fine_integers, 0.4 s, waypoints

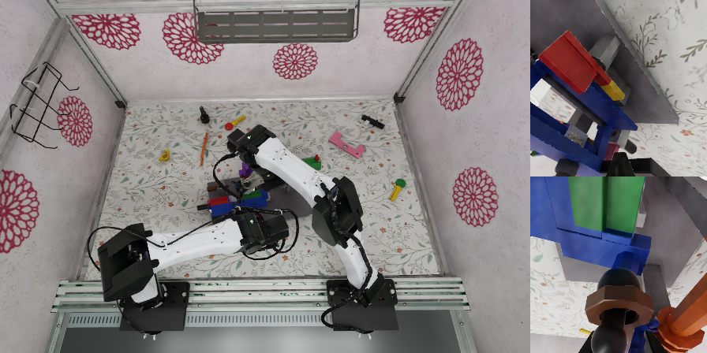R 313 -70 139, 9 -33 -94, 96 29 -1, 28. L 195 60 98, 50 26 -82, -83 42 -37, 0. Camera -42 -35 905, 44 1 -90, -1 -100 -2
31338,-7009,13880,16975,22868,-3087,2769,19547,6045,9812,-14292,21026,-940,0

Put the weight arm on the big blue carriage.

30970,-7268,14870,16996,22886,-2988,2856,19562,6018,9788,-14299,21001,-950,19
